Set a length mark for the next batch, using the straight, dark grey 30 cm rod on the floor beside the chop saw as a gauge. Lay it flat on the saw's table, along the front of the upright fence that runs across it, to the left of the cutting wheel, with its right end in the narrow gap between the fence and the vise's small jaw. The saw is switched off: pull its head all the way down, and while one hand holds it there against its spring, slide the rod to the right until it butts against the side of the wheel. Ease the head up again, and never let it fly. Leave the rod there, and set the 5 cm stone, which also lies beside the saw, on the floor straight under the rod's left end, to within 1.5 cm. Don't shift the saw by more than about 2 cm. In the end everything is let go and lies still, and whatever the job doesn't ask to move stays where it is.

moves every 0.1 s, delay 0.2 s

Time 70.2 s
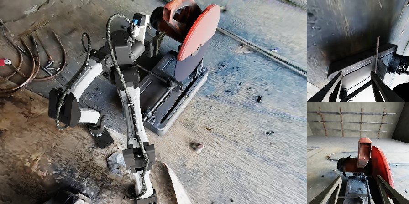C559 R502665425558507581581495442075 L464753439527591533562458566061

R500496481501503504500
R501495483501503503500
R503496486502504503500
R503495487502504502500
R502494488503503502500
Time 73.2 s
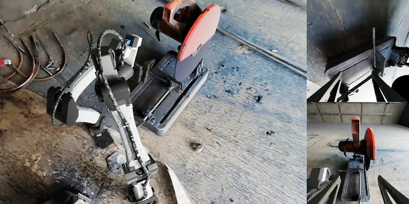C559 R494669397554531578583498444080 L472750435531590531569456558065

R514508470495498503500 L509495480497506505500
R516511473495498503500 L508496478498507505500
R516515474495497504500 L508495475499509505500
R520519468494497504500 L514492469499512505500
R515510474497497503500 L508494478499508504500
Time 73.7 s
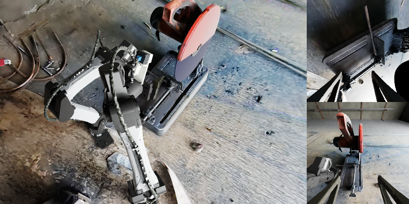C559 R502671380552538577583499444080 L481745425534591524580459544065

R513509474499497502505 L505496479499507504505
R514514475498496502505 L504497476500509504505
R517521473496496502500 L507494470501512504500
R511510482499496501500 L504496479500509503500
R509510483500496501500 L501496480501508503500
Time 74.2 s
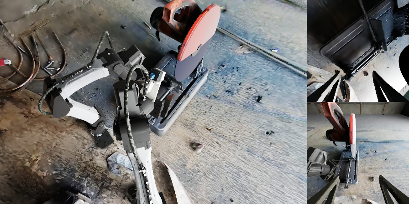C559 R509677368551543575583499444085 L487741416536591519586459530069

R510515484500497501500 L500497478501509503500
R515524479 L503495471501513503500
R509514485 L500496480501509502500
R509511487500498500500 L499496481502508502500
R511513489500499499500 L498497479502510502500
